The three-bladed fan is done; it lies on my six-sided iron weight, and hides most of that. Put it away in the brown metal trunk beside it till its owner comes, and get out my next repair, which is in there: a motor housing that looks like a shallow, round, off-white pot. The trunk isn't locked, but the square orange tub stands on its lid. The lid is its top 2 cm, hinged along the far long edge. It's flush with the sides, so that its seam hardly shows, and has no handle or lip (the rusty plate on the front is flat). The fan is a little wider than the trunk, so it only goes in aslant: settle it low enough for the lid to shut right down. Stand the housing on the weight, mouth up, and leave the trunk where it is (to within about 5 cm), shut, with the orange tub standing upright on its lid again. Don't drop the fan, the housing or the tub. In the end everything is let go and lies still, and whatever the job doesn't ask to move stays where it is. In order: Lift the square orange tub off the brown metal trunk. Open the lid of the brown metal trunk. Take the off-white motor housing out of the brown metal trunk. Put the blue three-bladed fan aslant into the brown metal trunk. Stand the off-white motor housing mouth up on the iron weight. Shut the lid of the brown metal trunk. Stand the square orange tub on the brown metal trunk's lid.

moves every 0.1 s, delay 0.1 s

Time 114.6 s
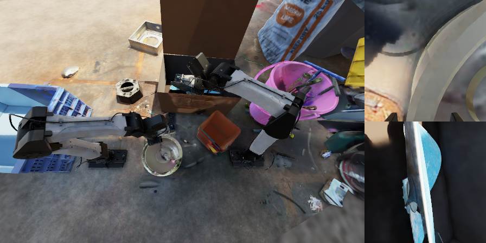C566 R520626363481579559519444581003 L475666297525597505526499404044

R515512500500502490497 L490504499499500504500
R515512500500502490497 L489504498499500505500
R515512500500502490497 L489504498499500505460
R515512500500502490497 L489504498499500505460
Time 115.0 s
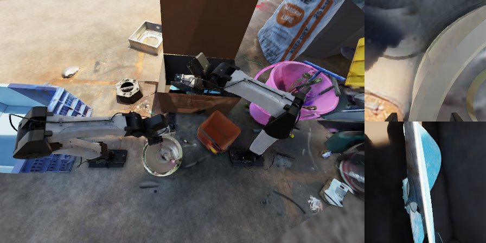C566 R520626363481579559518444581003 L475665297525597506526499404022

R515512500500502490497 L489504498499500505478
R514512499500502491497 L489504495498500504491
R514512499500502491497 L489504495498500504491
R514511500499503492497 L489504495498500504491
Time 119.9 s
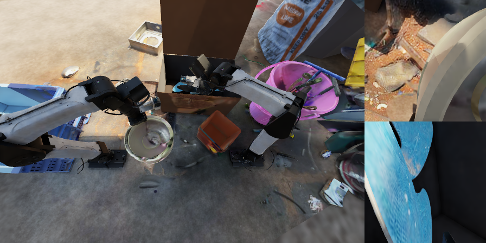C566 R530627366499578562514438577021 L458633312519598509544499410010

R470499489491491512500 L492453513497495477491
R469499489491491513500 L498455511499497479491
R468500485488490514500 L501454511501497478491
R467502480485489515500 L500454512501496477491
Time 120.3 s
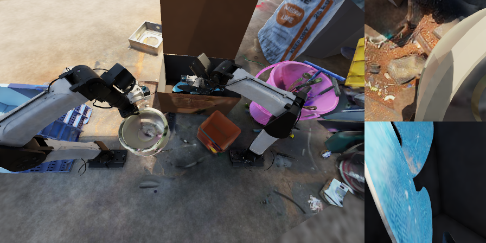C566 R531627365499579561514439578021 L450628318524597509553495416010

R466503477483488516500 L495453515501494476491
R465505475480488516500 L491450521503491476491
R466507475478488515500 L493450522505492477491
R466508475477488515500 L495452522505493477491
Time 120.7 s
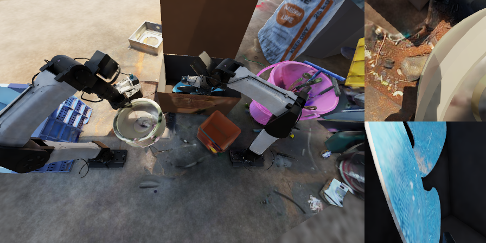C566 R531628362495585552513449585021 L440622327531594513566489426010

R466510474477488515500 L495456523505493479491
R467511473476488514500 L495460526505492480491
R467511472476487513500 L494464529505491481491
R468508476480488513500 L503467521505495483491
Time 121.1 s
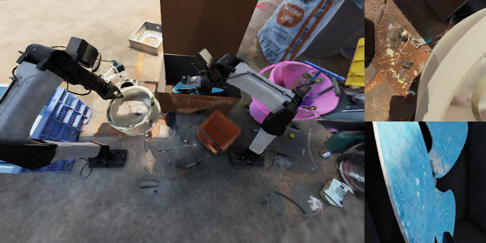C566 R530630359492592539511462592021 L431618335534592520576485437010

R469502476482489513500 L503469523506495484491
R471497477483490513500 L500469526506494485491
R471492478484491513500 L494470532506492485491
R471494479486492513500 L499470528507494487491
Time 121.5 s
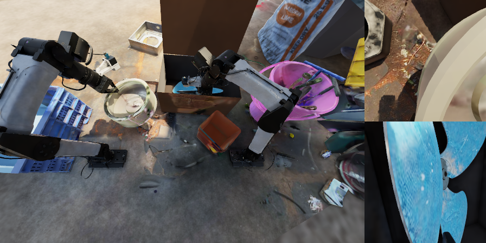C566 R530630357491594531509469595021 L425617341534592522581483444010

R472491479488492513500 L499474528507494488491
R474488479489492514500 L497476529507493489491
R474482480491493514500 L491478535507490490491
R473485482492493514500 L495477530507492491491
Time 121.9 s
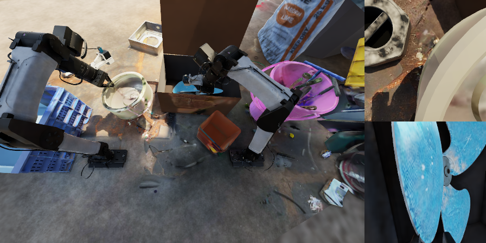C566 R531627355490595528509473596021 L418618349531592524587483453010

R474480482494493516500 L494479531507492493491
R478479478494492516500 L491481533507491494491
R480471476496492518500 L485485537506488495491
R479473476496492517500 L489484531507490495491
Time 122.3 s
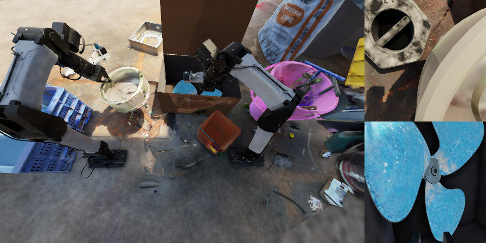C566 R531622356487594531510470595021 L412620356528593524591483462010

R478470475497491518500 L488487532507490497491
R477472476498491519500 L488488534507490499491
R477471476499490520500 L484490539506489500491
R476476477498490518500 L489487533507490498491
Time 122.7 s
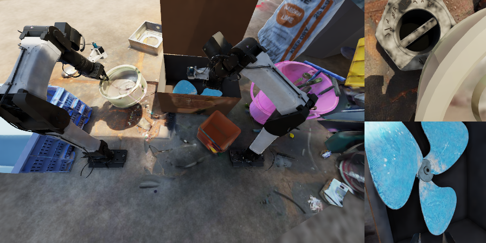C566 R533613354480590538512464593021 L404625364519595523596487474010

R473483480496490516500 L487491533507490500491
R470492482494490514500 L486492532507490501491
R470497483492490512500 L485494535507489502491
R470498483492490512500 L488492533508491501491
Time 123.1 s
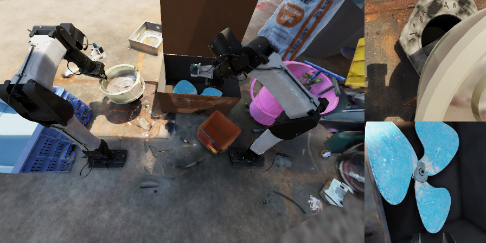C566 R534609353477588541514461591021 L399630369512597520598492482010

R470498483492490512500 L488490531508491501491
R470498483492490512500 L491486529509493500491
R470498483492490512500 L492484528509493500491
R470498483492490512500 L494484525509494499491
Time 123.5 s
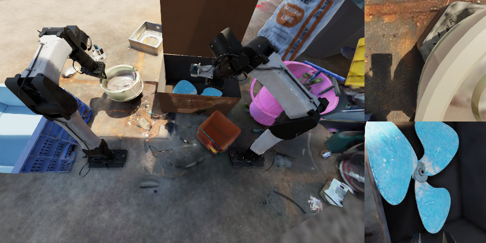C566 R534609353477588541514461591021 L393636375504598518600498491010

R472498484492490511500 L496484523509495499491
R475498485493491511500 L497482521509496499491
R478500486493492509500 L498481521510496498491
R480502486493492508500 L499480521510496498491
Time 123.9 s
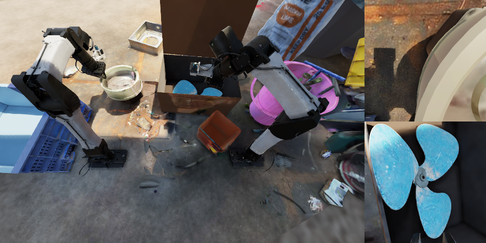C566 R532608353473587540514462591021 L391638377500599516600501494010

R482503486493493507500 L499480520510496498491
R482503486493493506500 L498481521510497498491
R483503486493493506500 L500480518510498498491
R483503485493493506500 L501478517510498497491
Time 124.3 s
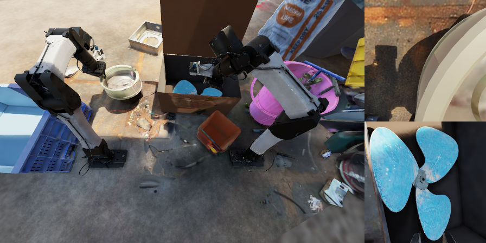C566 R531608353472587540514462591021 L389640379498599515600502497010

R484503486493493506500 L503476516511499497491
R484503486493493506500 L504475516511499496491
R484503486493493506500 L504476515511499496491
R484503486493493506500 L504476515511499496491
R484503486493493506500 L504476515511499496491
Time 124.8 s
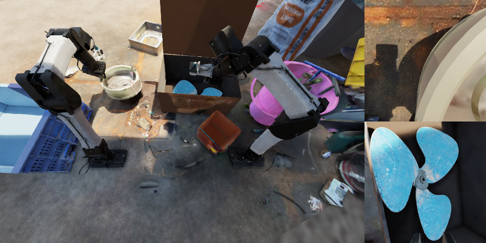C566 R531608353472587540514462592021 L389640379498599515600503497010

R485503487493494506500 L504476515511499497491
R487503489494495505500 L504476515511499496491
R491503492495496504500 L504477515510500497491
R492503494496497503500 L505478513509500497491
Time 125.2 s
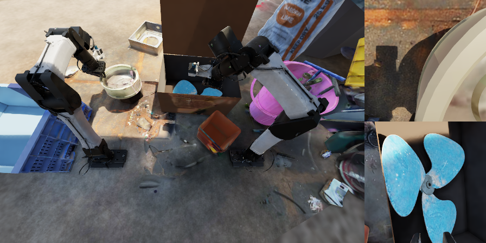C566 R529608351468587536512466593021 L388639380497599517600503498010

R493503495497497502500 L505479512509500496491
R494503495497498502500 L505482510508500496491
R494503496497498502500 L505484509507500496491
R494502496497498502500 L505484509507500496491
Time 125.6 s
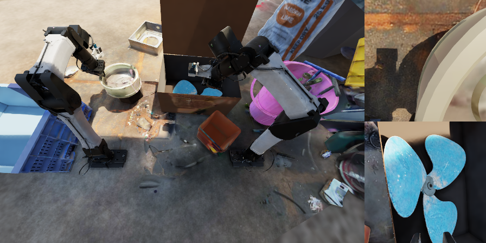C566 R528608351467587536511466593021 L388638381497598518600503498010

R494503496497498502500 L506483510507500496491
R495502496497498502500 L506484509507500496491
R495502496497498502500 L506483510507500496491
R495502496497498502500 L506484510507500496491
R495502496497498502500 L505483509507500496491
R495502496497498502500 L506484509507500496491
R495502496497498502500 L506484509507500496491
R496501497498498501500 L506484509507500496491
R498501498 L506484509507500496491
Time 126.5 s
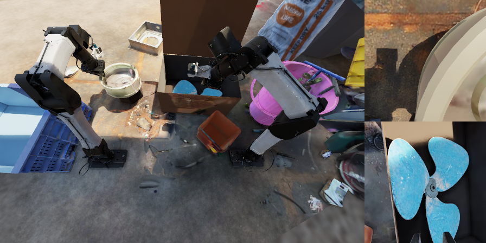C566 R527609350466588534511468594021 L388638381497598518600503498010

L506484509507500496491
L505484509507500496491
L505487508506500497491
L504491505504500498491
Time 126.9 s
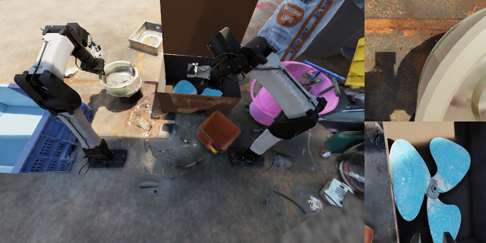C566 R527609350466588533510468594021 L389636382499598521600502499010

L502494503503501499491
L502494503503501499491
L502494503503501499491
R508495508499502504540 L502500503503501499491
R516492516498503508540 L501506503503501499491
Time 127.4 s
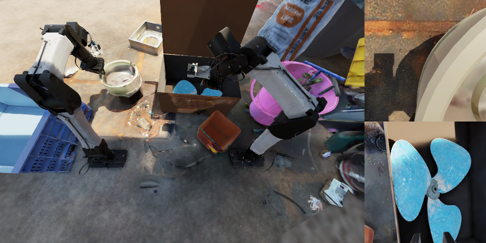C566 R527609350465588533510469594030 L389636382499598522600501499010

R524488525497505512540 L501513503
R531485531497506515527 L501518502
R529483528498504517517 L500515502503500500491
R527481524499503518500 L500510504505500500491
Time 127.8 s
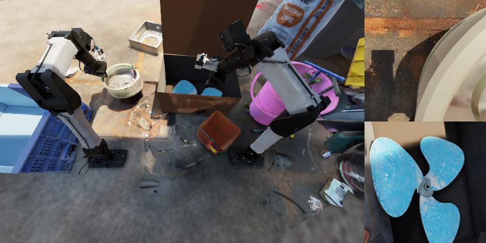C566 R535608359459586532519474595085 L389643382500598519600500499010

R526480522500502519500 L500506504506500500491
R522480519501502519500 L500503504506500500491
R523480520502502519500 L500505503505500500491
R523479521503503520500 L500509502504500500491
